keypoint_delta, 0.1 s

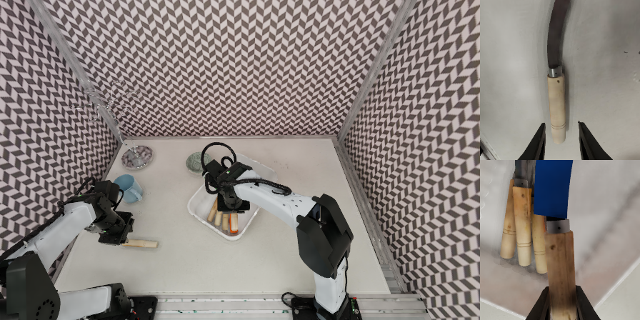R -27 679 329, 0 99 16, 100 0 4, 23. L -402 728 252, -2 100 2, 10 -1 99, 33. Camera 798, -1 78 63, 100 1 0

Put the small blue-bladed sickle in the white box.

R498491507523498512477499509 L496505498505501490509499499
